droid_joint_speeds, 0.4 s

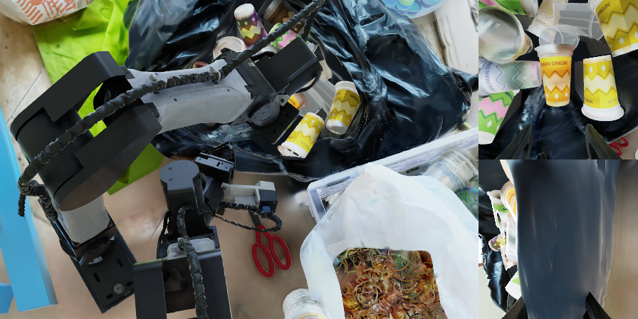R joints 67 133 55 38 26 104, 257 214 99, 67 46 -58, -42 -41 -81, 45. L joints 3 103 56 -28 -3 -13, 349 224 163, 24 6 -97, 28 -96 1, 53. Camera 147 2 1049, 13 20 -97, 84 -54 0

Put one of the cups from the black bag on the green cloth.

[0.00, 0.00, 0.01, -0.01, 0.00, 0.00, 0.62, 0.00, 0.00, 0.00, 0.00, 0.00, 0.00, 0.43]
